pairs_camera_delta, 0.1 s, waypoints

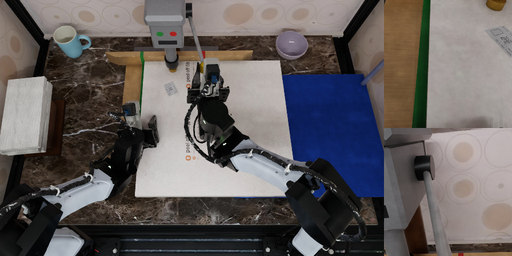R 33 -158 777, -7 -94 34, 100 -4 8, 32. L -143 -25 903, 13 -66 74, 98 -2 -19, 61. Camera 942, -1 -39 -92

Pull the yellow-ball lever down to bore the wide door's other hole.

R: position x=+0 y=-27 z=-75 rotation rx=-14.4 ry=+5.0 rz=-3.4 grip=-32 | L: position x=-6 y=+11 z=-7 rotation rx=-6.9 ry=-0.5 rz=+0.5 grip=-1
